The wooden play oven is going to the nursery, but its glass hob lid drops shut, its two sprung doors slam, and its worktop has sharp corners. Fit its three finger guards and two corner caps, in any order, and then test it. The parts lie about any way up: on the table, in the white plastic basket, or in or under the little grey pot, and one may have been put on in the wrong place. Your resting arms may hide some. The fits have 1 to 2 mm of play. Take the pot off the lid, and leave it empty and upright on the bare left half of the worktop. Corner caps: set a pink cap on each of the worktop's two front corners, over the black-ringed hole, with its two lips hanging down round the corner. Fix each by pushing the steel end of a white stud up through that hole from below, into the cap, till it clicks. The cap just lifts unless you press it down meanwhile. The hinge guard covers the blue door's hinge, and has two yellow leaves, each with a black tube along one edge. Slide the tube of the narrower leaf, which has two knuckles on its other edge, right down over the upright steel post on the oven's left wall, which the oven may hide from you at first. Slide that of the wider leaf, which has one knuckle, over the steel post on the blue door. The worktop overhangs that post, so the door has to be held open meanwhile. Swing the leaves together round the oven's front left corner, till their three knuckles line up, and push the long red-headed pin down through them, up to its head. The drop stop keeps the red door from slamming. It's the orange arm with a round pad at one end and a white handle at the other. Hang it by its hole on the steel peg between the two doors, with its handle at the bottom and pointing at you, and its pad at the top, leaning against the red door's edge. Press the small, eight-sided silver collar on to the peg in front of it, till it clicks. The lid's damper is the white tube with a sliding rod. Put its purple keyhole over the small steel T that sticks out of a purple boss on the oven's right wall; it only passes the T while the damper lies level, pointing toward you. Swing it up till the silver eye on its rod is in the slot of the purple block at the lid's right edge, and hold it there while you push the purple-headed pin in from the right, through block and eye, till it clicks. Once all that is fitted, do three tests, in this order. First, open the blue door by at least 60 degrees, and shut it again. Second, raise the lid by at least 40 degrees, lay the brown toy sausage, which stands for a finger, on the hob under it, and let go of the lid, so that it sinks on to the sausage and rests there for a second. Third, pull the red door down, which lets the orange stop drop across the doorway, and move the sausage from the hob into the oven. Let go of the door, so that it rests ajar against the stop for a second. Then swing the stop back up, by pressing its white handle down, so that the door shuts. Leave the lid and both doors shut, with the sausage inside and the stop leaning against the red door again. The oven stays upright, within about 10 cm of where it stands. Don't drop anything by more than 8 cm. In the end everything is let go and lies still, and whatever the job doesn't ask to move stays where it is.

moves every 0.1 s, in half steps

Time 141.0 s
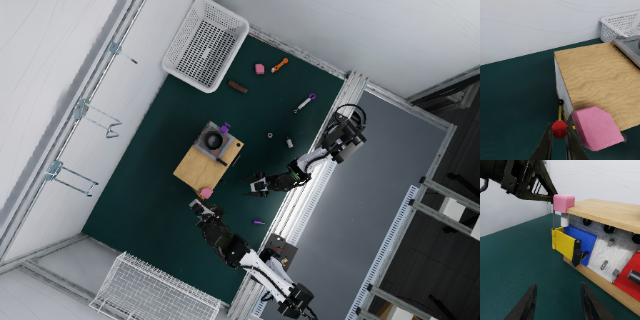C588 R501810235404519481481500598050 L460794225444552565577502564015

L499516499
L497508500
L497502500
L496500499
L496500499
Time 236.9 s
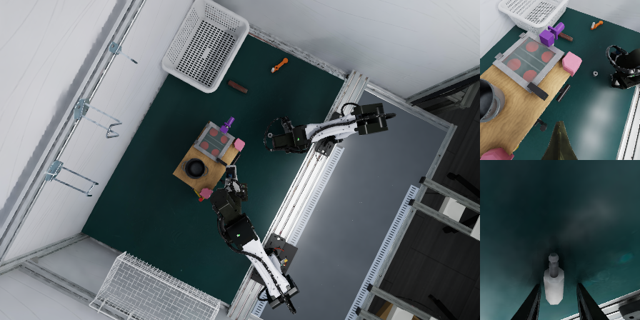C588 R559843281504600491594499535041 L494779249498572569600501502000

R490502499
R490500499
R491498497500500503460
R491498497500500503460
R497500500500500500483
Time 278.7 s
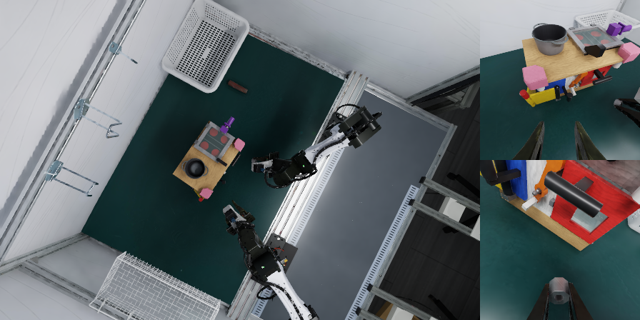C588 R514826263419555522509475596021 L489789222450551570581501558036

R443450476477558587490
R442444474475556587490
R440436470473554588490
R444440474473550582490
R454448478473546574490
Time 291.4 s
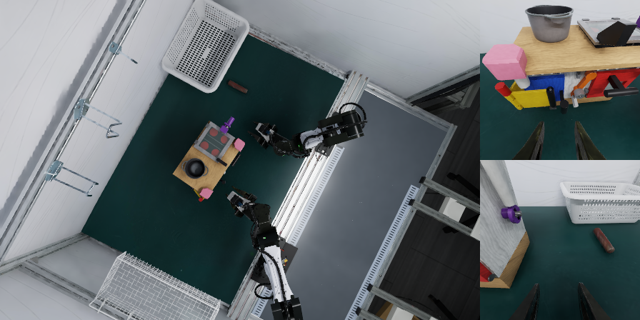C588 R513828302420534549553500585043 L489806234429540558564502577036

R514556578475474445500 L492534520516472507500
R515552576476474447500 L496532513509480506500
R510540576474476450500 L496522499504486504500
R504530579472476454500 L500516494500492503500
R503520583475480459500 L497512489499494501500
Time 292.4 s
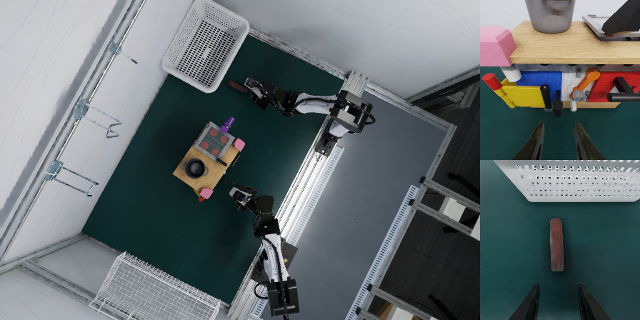C588 R513833340439571536550499586043 L489811237423536553557501582036

R500500497497494497500 L498512490
L498510493
L499506496
R499496501 L500504497
R499494501
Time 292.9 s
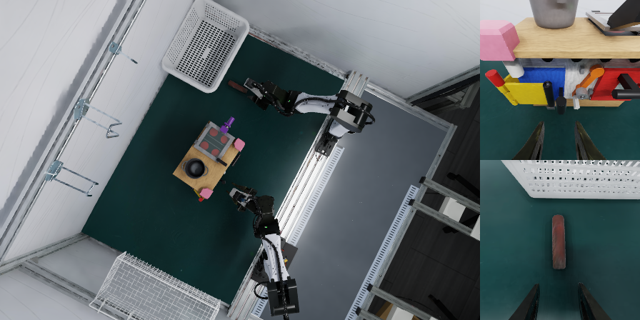C588 R513834339440572534549500587043 L489812236422536552556502583036

R499494504
R499494504
R499496501
R500496500
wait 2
R485502507501498504500 L490502513503502500500
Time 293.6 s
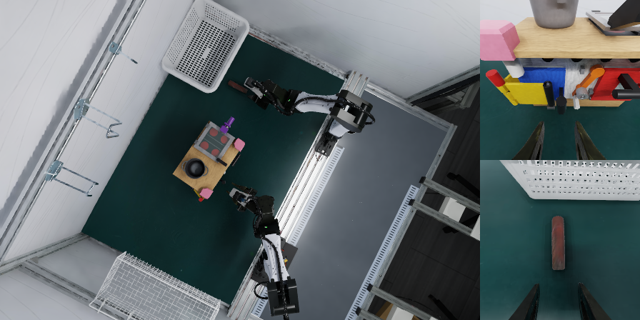C588 R513834340439572534548500588043 L489812236422536551556502583036

R469510515503496508500 L479500527507506501500
R458522521503496508500 L469504534507506501500
R457530522504498507500 L464498537507506501500
R459530522504498507500 L464496537509504503500
R461528520504498507500 L462492539507504504500
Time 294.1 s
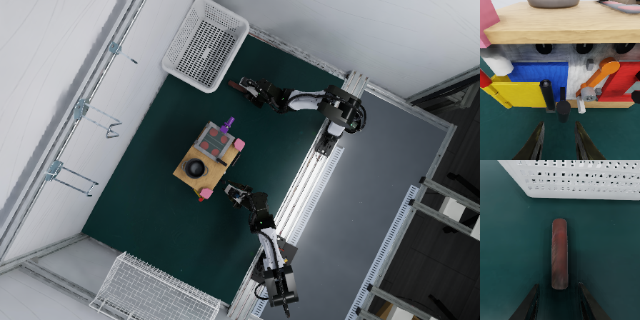C588 R507840342439572532547500588043 L484818239423539550556503583036

R472518515503498506500 L472484534509504503500
R485510510 L481476526509502503500
R492500506 L490470521510504504500
R494500506 L492472520509502503500
R496502504 L492474517509502503500
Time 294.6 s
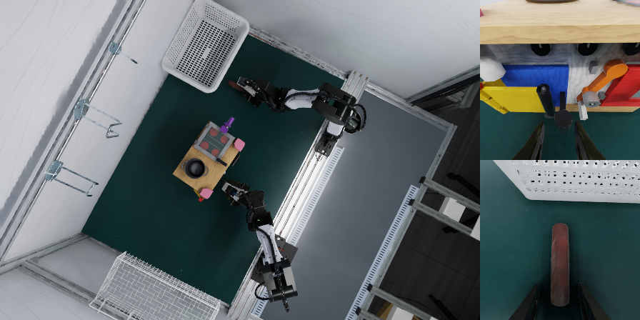C588 R505842343437571532546500589043 L482819240423539550556503583036

R497504503 L492476517509502503500
R497504503 L492476517507502504500
R499504501 L492478514506502503500
R500504500 L496486510
L499496504
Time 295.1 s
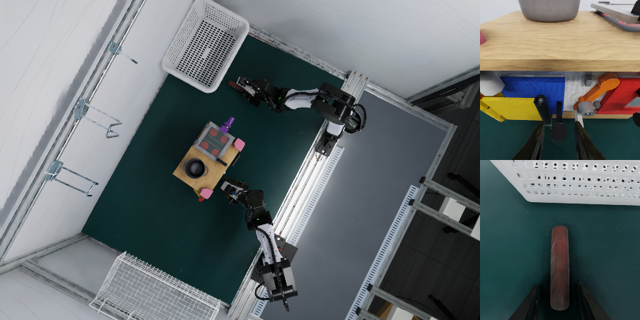C588 R505842344436570533546500589043 L481816243423536552556501583036

R501504499499502499460 L500500500500502500464
R503504497499502499460 L500500500500500500464
R503504500499502499478 L501502501500502500484
R503504497499500499484 L500502500500502500484
R503504497500500497485 L501502501500502500484
R504504499500500497485
R511488494497500492490 L503502494
R520474488493500487490 L507502487
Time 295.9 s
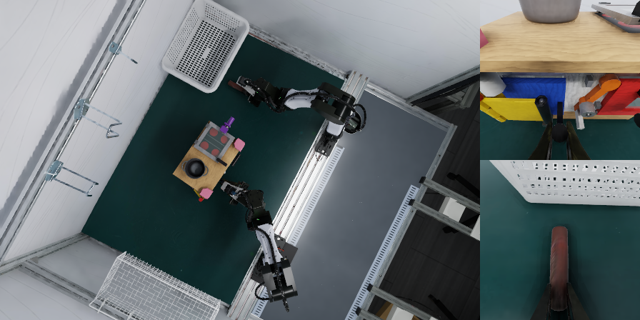C588 R504841344436570533546500589016 L481816242422536552556502583016

R515444490496500490490 L509504476
R508418494499500496490 L514506463
R494422500501500504490 L515506450499502499490
R489440506503500508490 L513508443497502497490
R496470501 L509508439497504497490
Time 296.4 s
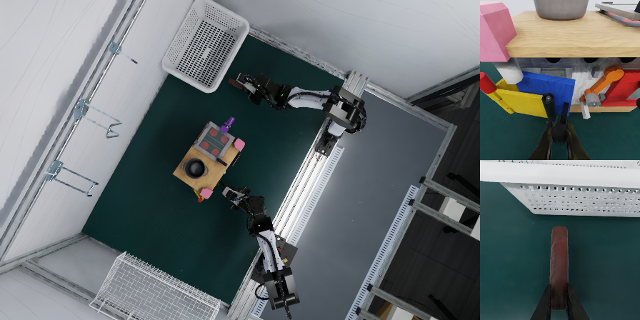C588 R505832344438571532546500589016 L482816236423536553557502582016

R499480499 L505508438496504499490
R497480500 L498508436
R497478500 L492508439496504499490
R496478501 L485506441
R496478501 L478504442497502500490
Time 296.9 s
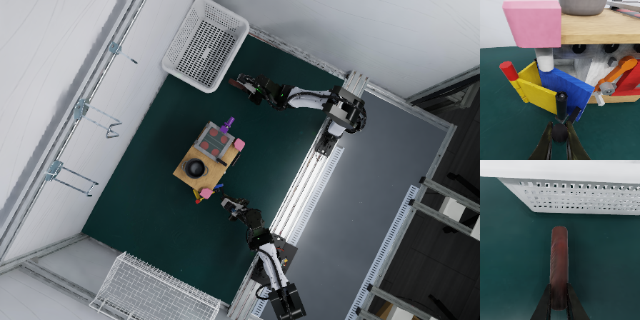C588 R505832343438572532546500589016 L481816226426537556560501580016

R496478501 L471504447
R494478503 L467502451501496501490
R494484503 L465502455501492501490
R496492501 L467500460501490501490
L475500471501490501490
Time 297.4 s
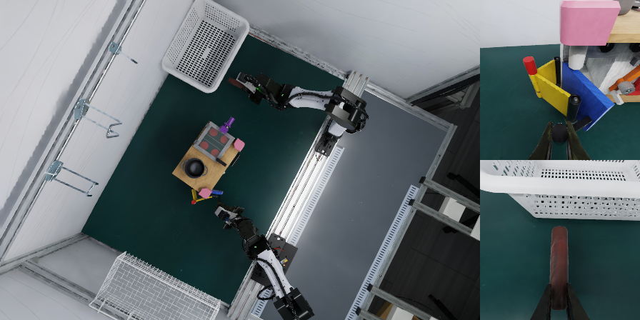C588 R505830344437570533546500589016 L475816218425537554559501581016

L484502479501492501490
L494502489
L498502493
L498502493
L500502494
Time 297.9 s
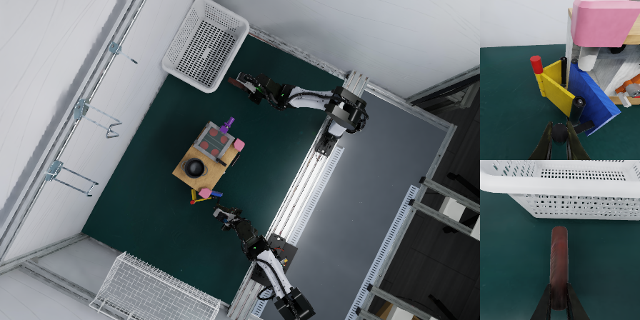C588 R505830344437570533546500589016 L474816217424537553558501582016

L500502494
L500502494
L498502493
L498502493
L497502492
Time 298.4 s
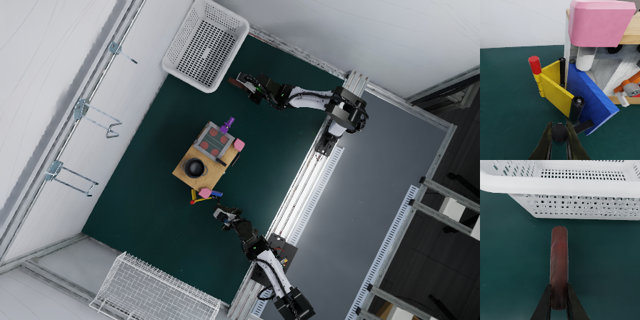C588 R505830344437570533546500589016 L474816217424536554559501581016

L497502492
L497502492
L497502492
L497502492
L499500496500492500490
L500500500499488499490
L507500507500488500490
L513498515500488500490
L516498524500490500490
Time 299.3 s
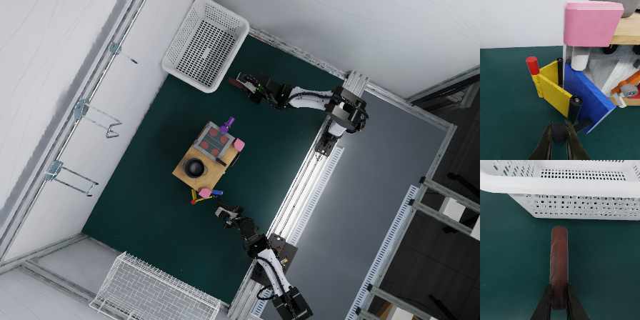C588 R505830344437570533546500589016 L476816219423535553557501582016

L517496531499490499490
L518496539499492499490
L515496545500492497490
L511496552499494499490
L508496555
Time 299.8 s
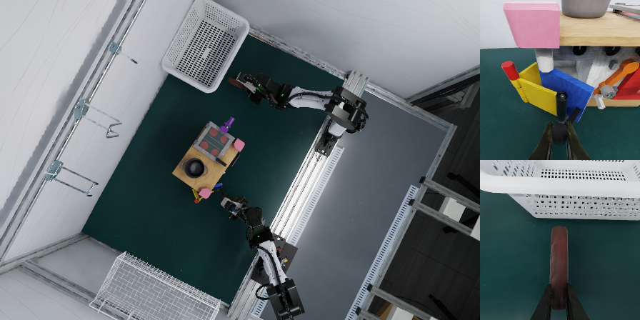C588 R505830344437570533546500589016 L481816229423535554557501582016

L502496555499496499490
L498498551
L494498547
L491498544497496497490
R503504497500498497490 L489500534497496497490
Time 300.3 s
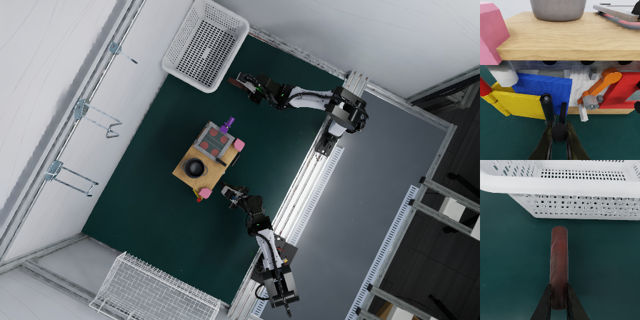C588 R505830344437570533546500589016 L481816239424535554558501581016

R506508494499498496490 L489500528497496497490
R534494499496498493490 L492500517496496499490
R564480506496500490490 L493500510496494499490
R593452487498508493490 L496500504496496499490
R610434461501514496490 L496500504496496499490
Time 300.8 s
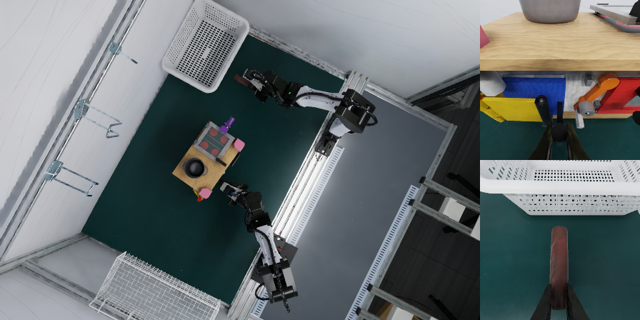C588 R513823344438571534549501587016 L480816242424535554558501581016

R596436418504516499490 L497500503496496499519
R577448391504518499490 L497500503496496499519
R560466380503518497490 L512502481494492497516
R562478390503520494490 L533506463489492495500
R561482408504524496490 L552504452489496495500
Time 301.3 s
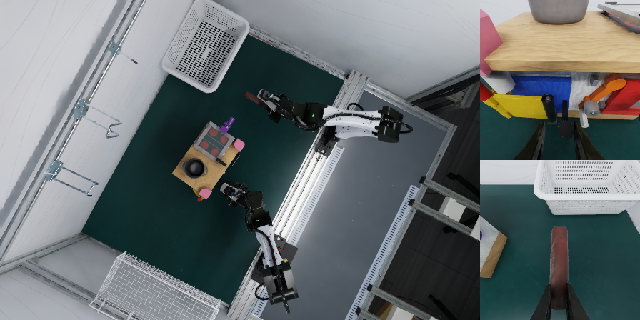C588 R523808319433564537550502587016 L481814240421537550554503584034

R559482421506524497490 L564498451491502494500
R557480430507524498490 L553510465484504488500
R553474437508524500490 L541522484474506481500
R547460440511524503490 L535514501467506474500
R541450443510526507490 L540494511468508469500
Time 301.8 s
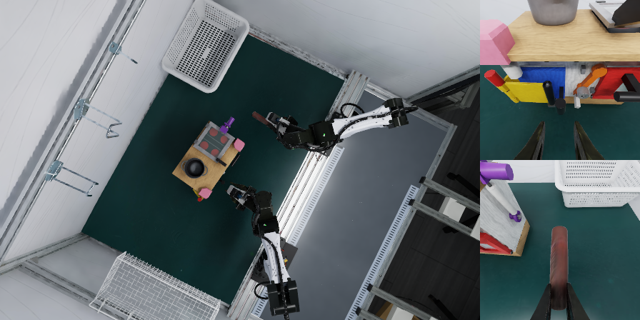C588 R530803298433563539551502586016 L488810238424545547555505583034

R543450441511526508490 L545480508468508467500
R546454441513526507490 L548482496464508465500
R531448422514520508490 L544480495460508461500
R514440402514514511490 L540476499458508460500
R470450413513508510490 L530472509460508458500
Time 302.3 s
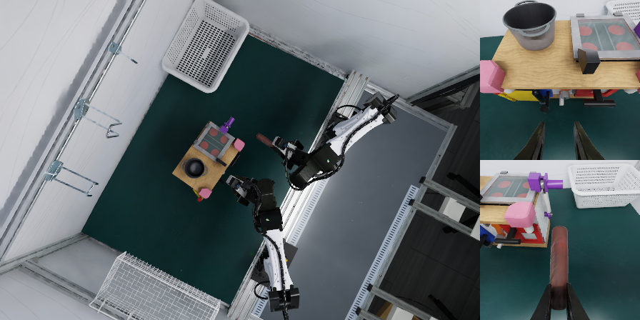C588 R532793274430560540552504585016 L493796244434562543558504582034

R437464430511504508490 L520470514461506457500
R433478474513508504490 L506474517464504457500
R442484491513506504490 L496476518465502458500
R468488508513506504490 L495486514471502461500
R486490514514504503490 L495492511475500465500
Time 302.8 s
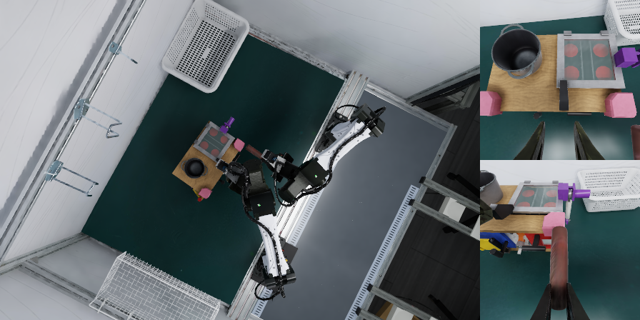C588 R522791266430559541553504584016 L489784254446576535558503582034

R495490514513504501490 L497500506483500472500
R495488514513504501490 L497500509491500480500
R496490516513504501490 L506508500491502486500
R496490516513504501490 L510512496494502489500
R497492517513504501490 L514516494493504490500
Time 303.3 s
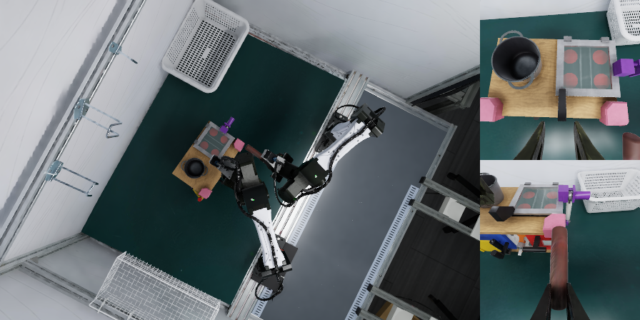C588 R522791266430558541554505584016 L486780257452582531556501583034

R497494514513502501490 L514516494494502492500
R500496511511502500490 L513516496494502492500
R502498507507500498490 L511514497496502493500
L510512498496502493500
L506508500
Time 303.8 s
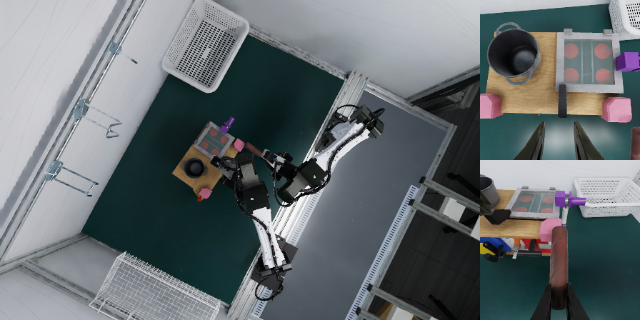C588 R521790267431556545555500584016 L487782256454584530557502582034

L504504501
hold
hold
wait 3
L492508511504502501500
L483516523509504503500
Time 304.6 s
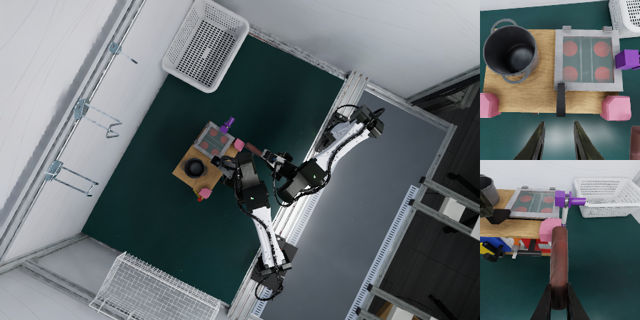C588 R521790267431556546554499584016 L488783257455584530557501582034

L478528526507504504500
L475538523504504504500
L476540519
L478544517500504503500
L485536510
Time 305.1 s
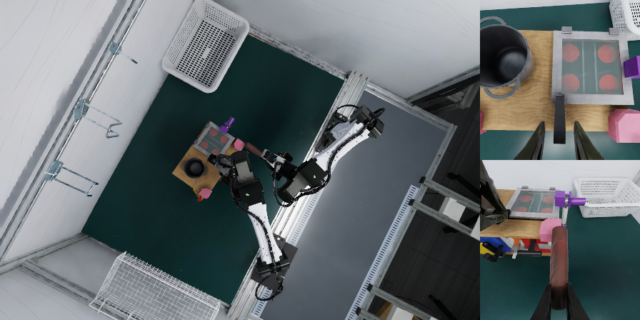C588 R521790267431556546554499584016 L484789259455583532557500582034

L490524504497502500500
L496516501
L496512501
L496510501
L494508500
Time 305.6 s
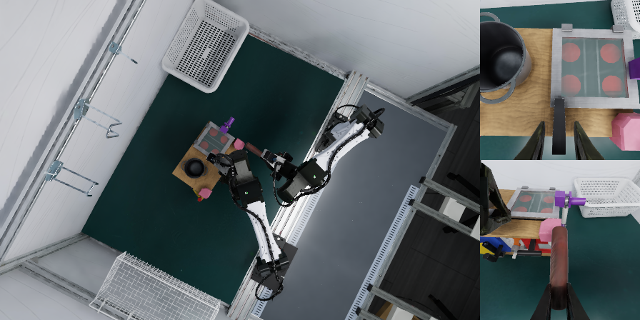C588 R521790267431556546554499584016 L484791260455584531557500582034

L496508499
L497506500
L499506501
L500506500
L500508500500502500495
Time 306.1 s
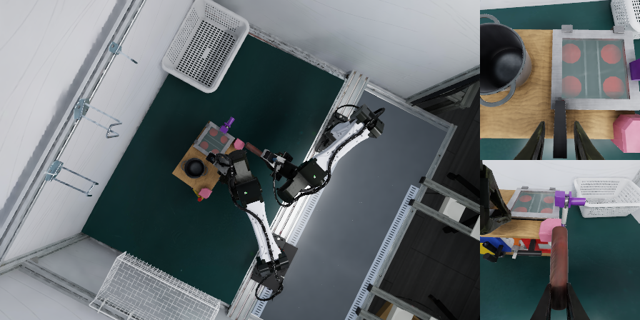C588 R521790267431556545554499584016 L483791260455584531558500582033

L501506499500500500495
L500500500500500500495
L500494500501500501495
L500492500501500501495
L500492500501500501495
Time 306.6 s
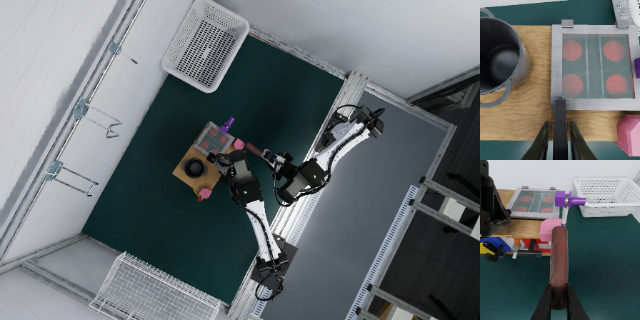C588 R522790267431556545554500584016 L483792260455584531558501582024

L500492500501500501495
L500492500501500501495
L500494500501500501495
L500492500501500501495
L500494500501500501495
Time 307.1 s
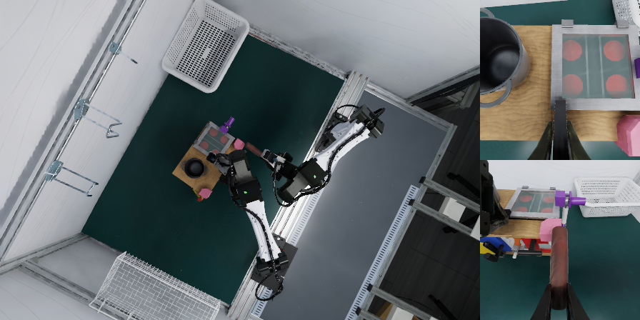C588 R521790267431556545554500584016 L483792260455584531558501582016

L500494500501500501495
L500494500501500501495
L499494499501500501495
L499494499501500501495
L499494499501498501495
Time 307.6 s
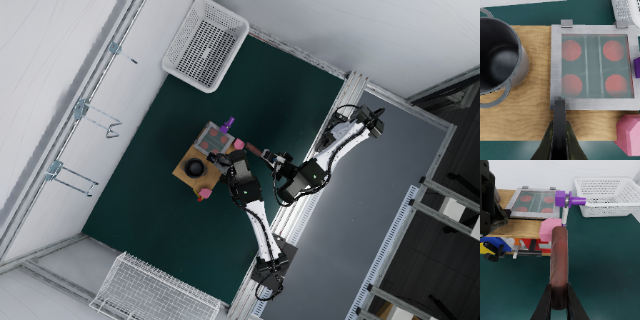C588 R521790267431556545554500584016 L483792260456584531558501581013

L499488499501498501508
L497482497501498504500
L493472499503498506500
L492460500503500508500
L487448502506500511500
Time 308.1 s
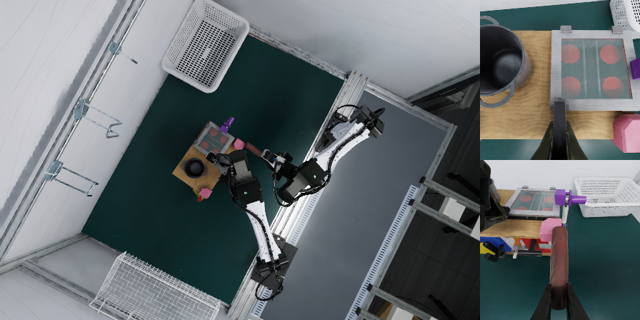C588 R521790267431556545554500584016 L483790260454583532558501581013

L485444505506498514500
L480438506507498515500
L476432510507498515500
L469432515509498517500
L465432519509498517500
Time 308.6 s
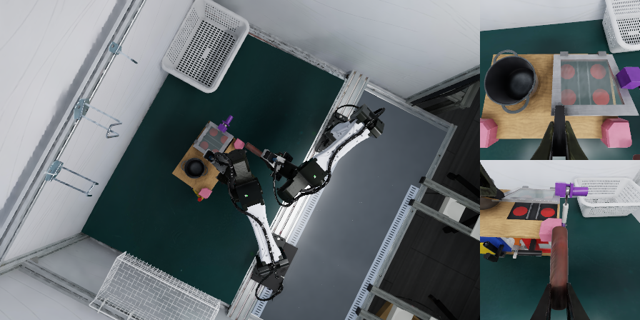C588 R521790267431556545554500584016 L480780262449579535559501581013

L459432522510498518500
L455432526512498520500
L451436531513500518500
L448440533514498520500
L445448536513498518500
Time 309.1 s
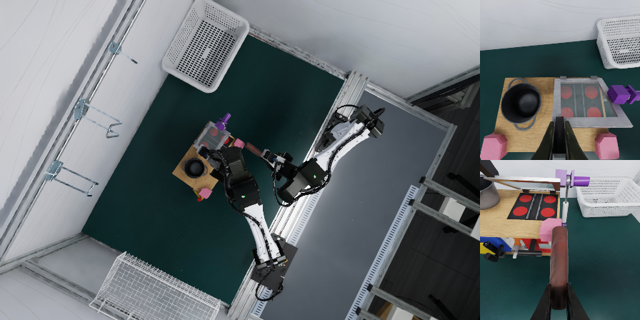C588 R521790267431556545554500584016 L474770266444572540559501581013

L445454536513498518500
L444462535512498517500
L448470533510498515500
L451478531510498513500
L457486528509496511500
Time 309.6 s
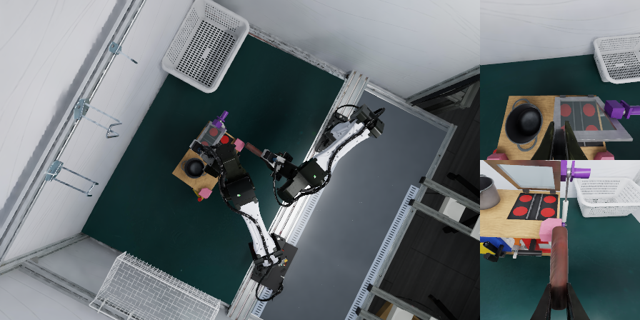C588 R521790267431556545554500584016 L468764271439567543559501581013

L464492523509496508500
L468498519507496507500
L472500517506496506500
L473502516506496506500
L473502516504496504500
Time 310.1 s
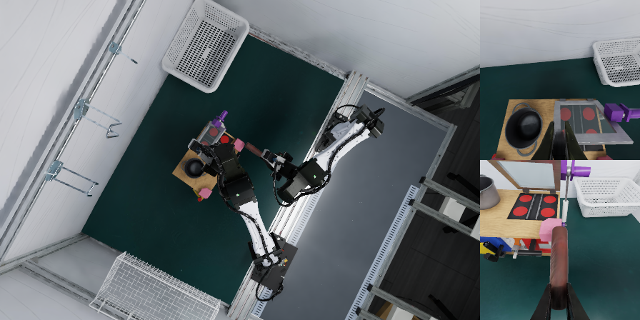C588 R521790267431556545554500584016 L467762271438565544559501581013

L473502516504496504500
L476504513503496503500
L485510507
L494514503
L499516499
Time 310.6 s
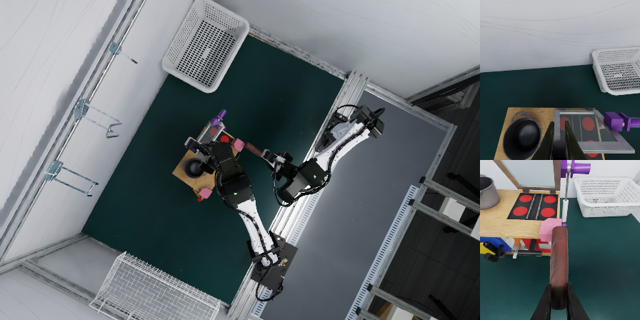C588 R521790267431556545554500584016 L463760274435561546558499582013

L500516497
L500516497
L500516497
L501516496
L503518497494500497500
L503518497494500497500
L503516497494500497500
R473488491 L503516497494500497500
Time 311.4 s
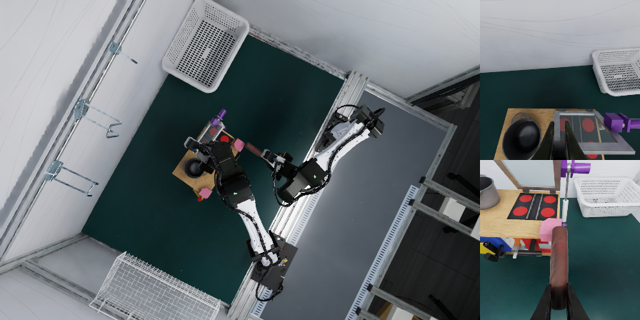C588 R521790267431556545554500584016 L463760274435561546558499582013

R447476482499498499490 L503516497494500497500
R440472478 L503516497
R429484470 L503516497
R423500467499496496490 L503516497
R434506473 L503516497
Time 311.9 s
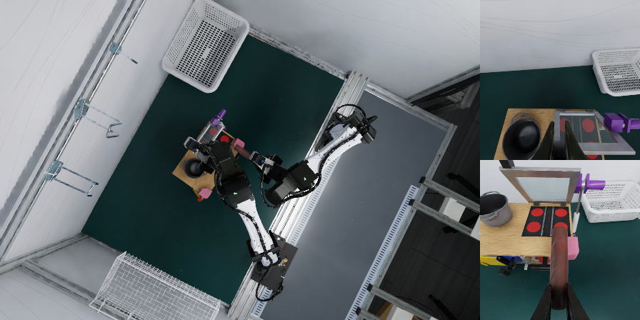C588 R510785264431556545555502583016 L463760274435561546557499582013

R430514474 L503516497494500497500
R427518474497496500490 L504516496494502497500
R423516487 L504516496494502497500
R427518504 L504516496494502497500
R435512518 L504516496494502497500
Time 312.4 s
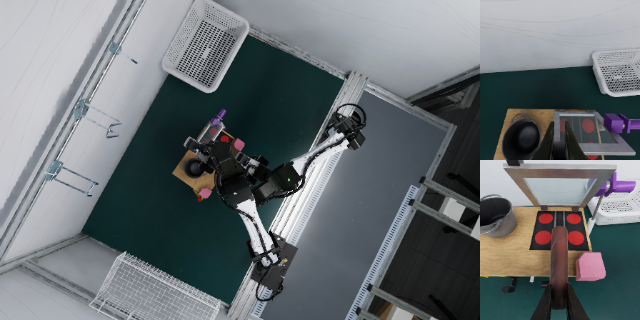C588 R498788265432557545556502583016 L463760274435560546557499582013

R438506521 L504516496494502497500
R447514515 L504516496493502496500
R458524509500496500490 L504516496493500496500
R472524500 L504516496493500496500
R484528493501498496490 L504514496493502496500
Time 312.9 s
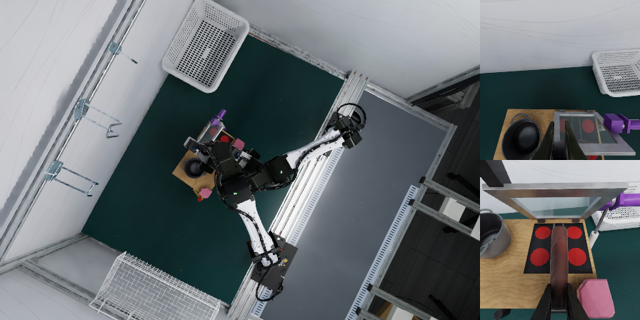C588 R491788270431556545556504582016 L463760274435560546557499582013

R491528492503498494490 L503514497494502497500
R491526492503498494490 L503514497494502497500
R493522493 L503512497494500497500
R493520493 L503514497494500497500
R493520493 L503512497494500497500
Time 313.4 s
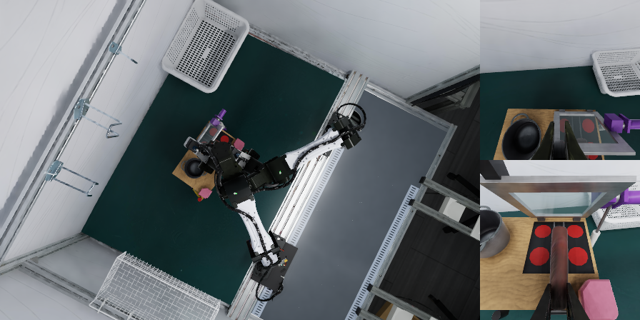C588 R491790270431557545556503583016 L463760274435560546557499582013

R493518493 L503512497
R496510493 L503512497
R497502494 L503512497
R499496496499498501514 L503512497
R500496497499498501509 L503512497
